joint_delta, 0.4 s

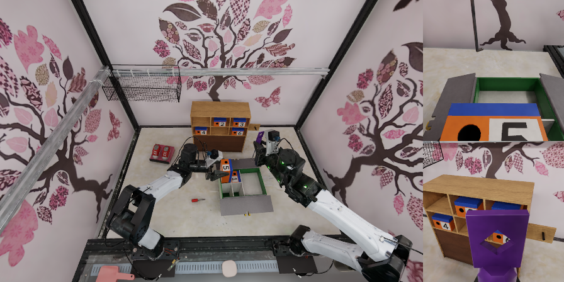R joints 37 58 54 -4 20 5, 321 -129 348, 94 29 -16, 29 -96 -2, 20. L joints -27 89 50 19 58 17, 288 -2 216, 5 -98 -20, -100 -5 0, 64. Camera -112 77 890, 64 -2 -77, -2 -100 1

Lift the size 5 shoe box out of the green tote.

R497503486500480489495 L630421498305611642495
